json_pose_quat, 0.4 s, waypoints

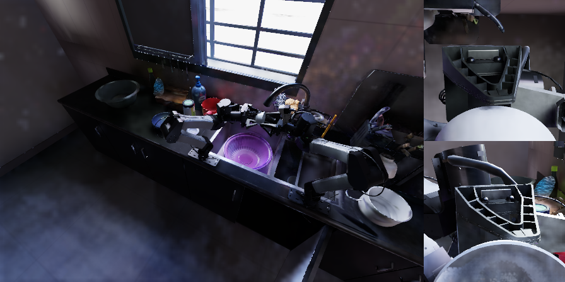R 156 27 503, -1 100 7, 100 2 -1, 92. L 170 63 496, 26 -96 13, 1 14 99, 66. Camera -573 -56 1068, 61 33 -73, 47 -88 -1
{"right": {"position": [0.156, 0.027, 0.503], "rotation": [0.525, -0.482, -0.481, -0.510], "gripper": 0.092}, "left": {"position": [0.170, 0.063, 0.496], "rotation": [0.748, 0.651, 0.100, 0.084], "gripper": 0.066}}

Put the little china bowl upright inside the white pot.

{"right": {"position": [0.159, 0.036, 0.508], "rotation": [0.523, -0.481, -0.477, -0.517]}, "left": {"gripper": 0.060}}
